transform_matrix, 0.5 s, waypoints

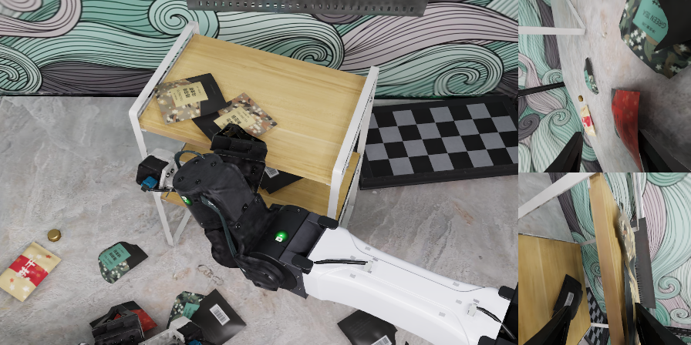R 358 42 312, 94 11 -31, 33 -26 91, 66. L 213 211 49, 80 26 -54, -51 -18 -84, 58. Camera -126 0 924, 59 0 -81, 0 -100 0
right matrix: -0.016 0.328 0.944 0.358 0.961 -0.256 0.105 0.042 0.276 0.909 -0.312 0.312; gripper: 0.066
left matrix: 0.316 -0.505 0.803 0.213 -0.949 -0.179 0.261 0.211 0.012 -0.844 -0.536 0.049; gripper: 0.058

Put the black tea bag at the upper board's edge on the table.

right matrix: 0.007 0.352 0.936 0.335 0.971 -0.224 0.077 0.047 0.237 0.909 -0.343 0.289; gripper: 0.067
left matrix: 0.267 -0.680 0.683 0.190 -0.964 -0.195 0.183 0.215 0.009 -0.707 -0.707 0.053; gripper: 0.060
